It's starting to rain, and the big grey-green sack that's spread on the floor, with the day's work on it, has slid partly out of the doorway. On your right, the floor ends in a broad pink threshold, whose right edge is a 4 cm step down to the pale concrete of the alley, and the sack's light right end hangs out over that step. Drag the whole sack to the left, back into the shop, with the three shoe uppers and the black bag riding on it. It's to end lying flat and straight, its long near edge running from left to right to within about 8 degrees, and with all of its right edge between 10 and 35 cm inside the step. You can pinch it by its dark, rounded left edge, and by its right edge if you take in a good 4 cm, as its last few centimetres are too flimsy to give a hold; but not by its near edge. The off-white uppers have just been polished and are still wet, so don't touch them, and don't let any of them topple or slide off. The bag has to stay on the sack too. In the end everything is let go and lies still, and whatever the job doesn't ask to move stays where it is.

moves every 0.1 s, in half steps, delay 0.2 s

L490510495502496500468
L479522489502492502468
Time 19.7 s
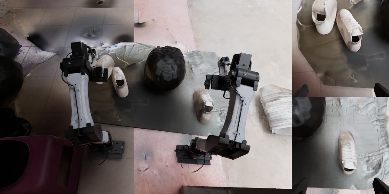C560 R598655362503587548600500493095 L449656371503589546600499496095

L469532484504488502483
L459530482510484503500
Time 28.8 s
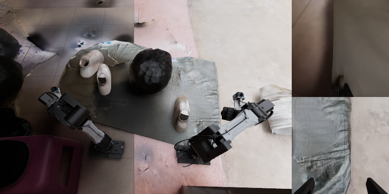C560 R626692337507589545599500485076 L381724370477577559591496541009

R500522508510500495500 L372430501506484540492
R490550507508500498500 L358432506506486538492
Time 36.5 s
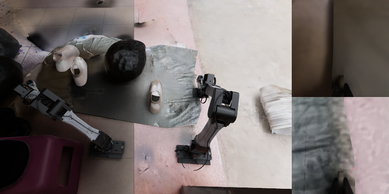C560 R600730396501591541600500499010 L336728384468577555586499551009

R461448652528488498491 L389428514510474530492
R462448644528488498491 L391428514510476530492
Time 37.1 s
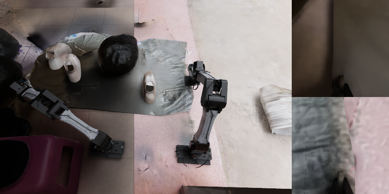C560 R591730417498591541600500505010 L328729388466578553582498557009

R479452597526492499491 L408428503510478531492
R481452593526492499491 L410428501510480531492
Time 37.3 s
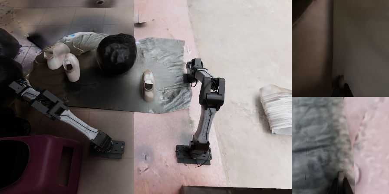C560 R588730423497591541600500507010 L325729389465578552581498558009

R486454579526494499491 L414428499510480531492
R492454569526494499491 L420428497510482533492
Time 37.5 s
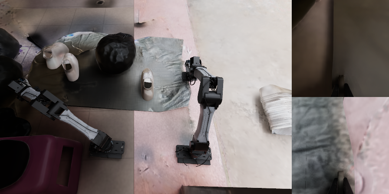C560 R587730425497591541600500508010 L325729389465578552581497559009

R497454560526494499491 L424428496508482534492
R497454560526494499491 L424426496508482534492
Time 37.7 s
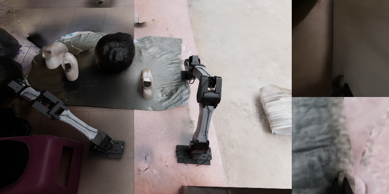C560 R586730427497591541600500508010 L324729390465578552581497559009

R497454560526494499491 L424428496508482534492
R497454560526494499491 L424426494510482533492
R499456556526494499491 L424426496510482533492
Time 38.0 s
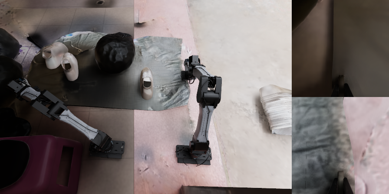C560 R586730427497591541600500508010 L324729390464578552581497559009

R501460550526496499491 L426430496510484531492
R503466546524496499491 L426430496510484531492
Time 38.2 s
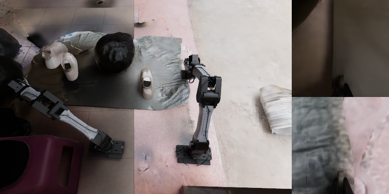C560 R585729428497591542600500509010 L324729390464578552580498560009

R502468542522496499491 L428430496510484531492
R504472538520498497491 L430434496508484532492
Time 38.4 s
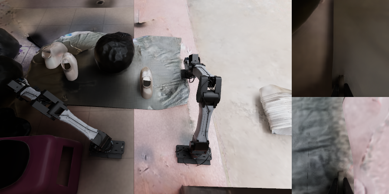C560 R585728429496590543600500509010 L323728390464578552580498560009

R504476532516498497491 L430434494508486532492
R503480524514498497491 L430434496508486532492
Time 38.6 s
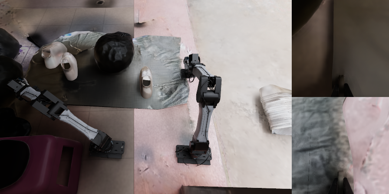C560 R585727431495589546599500510010 L323728390463578551580498560009

R505486518510500497491 L432434496508486532492
R507490510 L432436496508488532492
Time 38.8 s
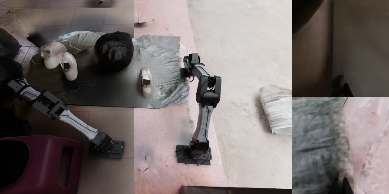C560 R584726433495588548599500511010 L323728389463578551579498561009

R508494504 L432436496508488532492
R510496501 L432436498508488532492
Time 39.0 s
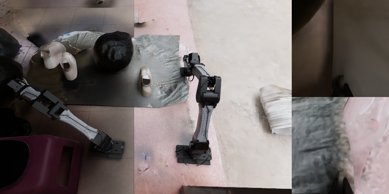C560 R583725434494586550599500512010 L323728389463578551579498561009

R510496499 L432436498508488532492
R510498499 L432436498508488532492
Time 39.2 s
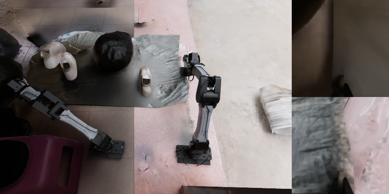C560 R583725434494586551599500512010 L323728389463578551579498561009

R510498499 L432436498508488532492
R510498497 L432436498508488532492
R503524480 L450460497505492524492
R496548462498502498491 L466486498505494516492
R491570444 L482510499502498508492
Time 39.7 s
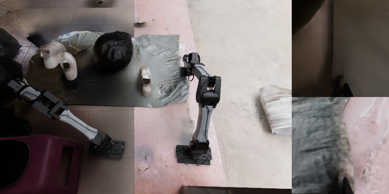C560 R583725435494585552599500512010 L323728389463578551579498561009

R482576427494500500491 L498534500500500500492
R486556429488500501540 L496530500500500502540
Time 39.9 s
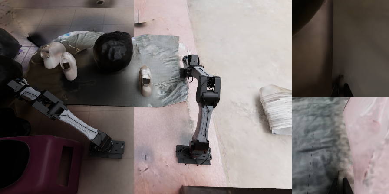C560 R583730435495583556599498512010 L323728389463578551579498562009

R490548428478502501540 L496526500500500502540
R488548429468502504539 L498520500500500500539
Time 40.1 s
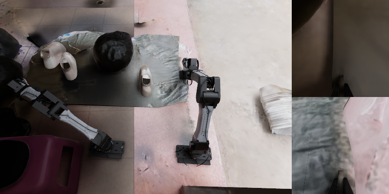C560 R583730435496579561599496512015 L322729389462578550579498562015

R488550421464504508513 L506520500500502496513
R487536417462506508516 L512506497498502494517
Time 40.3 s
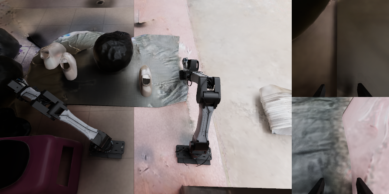C560 R584729436497577564599493513051 L321729389460576550578500563050

R487518415463506510511 L514490497498502494511
R489492404463508510506 L522462491498502494506
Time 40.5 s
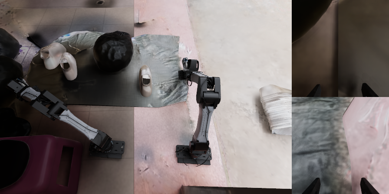C560 R584729436497576564599493514064 L320728389459576550578500563065

R488472397463508510500 L529434486500502494500
R491456378461508510500 L541398474
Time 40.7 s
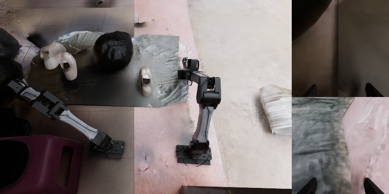C560 R584725436497576565599493514070 L321729389460577549578500563070

R494456360459508510500 L550366463
R495466340455508511500 L562360454
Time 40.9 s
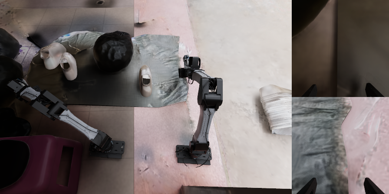C560 R584716435497574567599492514070 L323725387461578549578499563070

R494476330451506511500 L567370452
R495496332451506511500 L574400454500506494500
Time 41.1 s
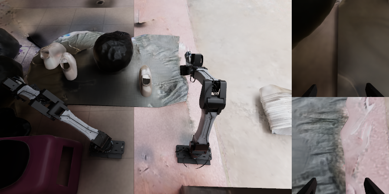C560 R584705430497573569599492514070 L325713383459577549577500564070

R497510338449506511500 L574426458500508492500
R498532350449508511500 L568450466499508490500
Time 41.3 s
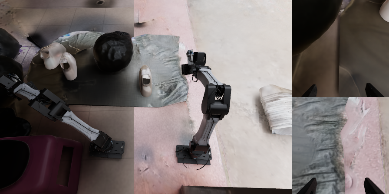C560 R584698426497572569599491514070 L328705380457576549576501565070

R494544360449508513500 L561460473499508490500
R491564378449506513500 L545474485500508492500
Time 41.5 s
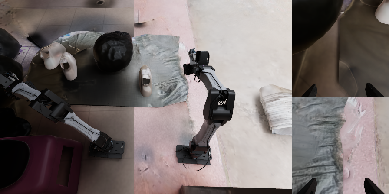C560 R584692421497572569599491514070 L331699377457576549576501565070

R490574392451506513500 L536484494500508494500
R491580404453506513500 L532492498502508494500
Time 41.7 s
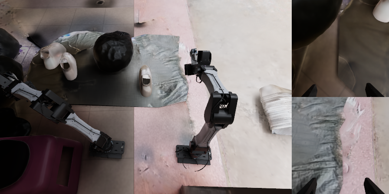C560 R585689417498573568599490514070 L334696375457576549576501565070

R489580408453508513500 L530496500502508494500
R489576410455508515500 L528492500502508494500
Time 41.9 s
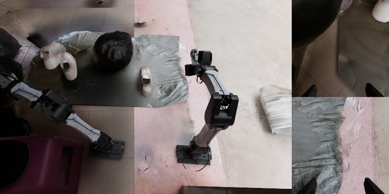C560 R585689416498574567599490514070 L335695374458577548576501565070

R489574410455508515500 L524486503502508496500
R489568418459506512500 L520484503502508498500
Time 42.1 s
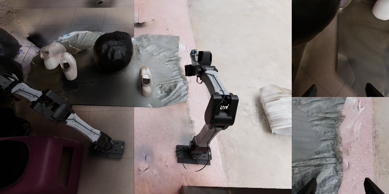C560 R585690415498575566599491514070 L335696374459577548576500565070

R492550432465506510500 L514490503
R495536446472504508500 L508498502
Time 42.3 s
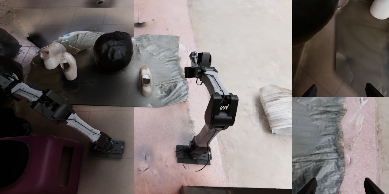C560 R584694411496579561599494514070 L337695374460577549577500563070

R496528456478502505500 L504506502
R498522464482502503500 L502508500
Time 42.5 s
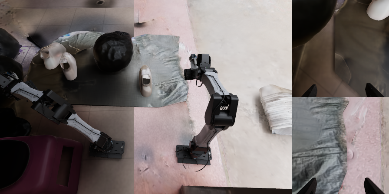C560 R584695409496581559599496513070 L338693374461577550578499562070

R498520472484500501500 L500508500
R499514482488500499500 L498506500
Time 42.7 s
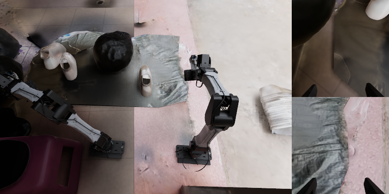C560 R584696406495583555599498512070 L338694374461577551579499562070

R499510490494498498500 L498504500
R500504498
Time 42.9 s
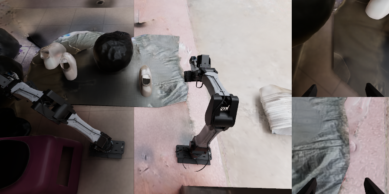C560 R584698404495585552599499512070 L338694374462577550579499562070

hold
hold
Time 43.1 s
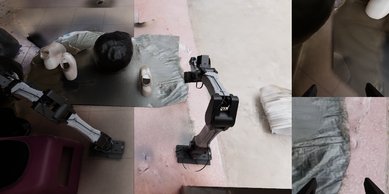C560 R584698404495586551599499512070 L338694374462577550579499562070

hold
hold
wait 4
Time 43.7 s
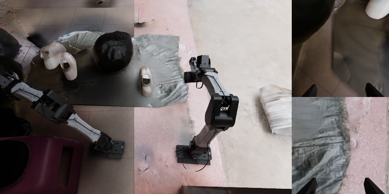C560 R584698404495586551599499512070 L338694374462577550579499562070

hold
hold
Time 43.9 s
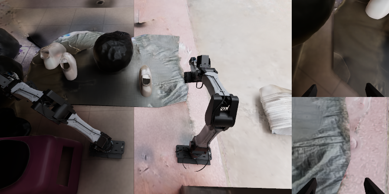C560 R584698404495586551599499512070 L338694374462577550579499562070

hold
hold
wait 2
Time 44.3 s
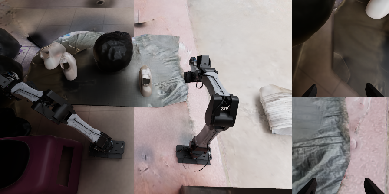C560 R584698404495586551599499512070 L338694374462577550579499562070

hold
hold
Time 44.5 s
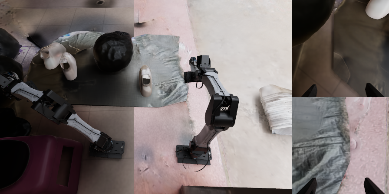C560 R584698404495585552599499512070 L338694374462577550579499562070

hold
hold
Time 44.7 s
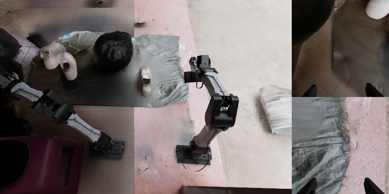C560 R584698404495585552599499512070 L338694374462577550579499562070

hold
hold
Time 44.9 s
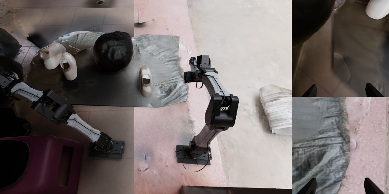C560 R584698404495585552599499512070 L338694374462577550579499562070

done
